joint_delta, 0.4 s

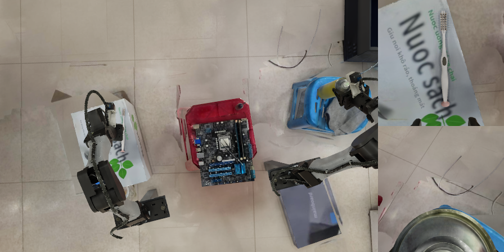R joints -60 119 62 -19 -44 -69, 288 -576 443, 68 21 -70, 26 -97 -3, 63. L joints 8 115 56 -22 4 23, 341 349 398, 15 -5 -99, -26 -96 0, 38. Camera 230 64 1794, 4 -1 -100, -24 -97 0

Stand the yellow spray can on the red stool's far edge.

R502441523420512499492 L500500500500500500499
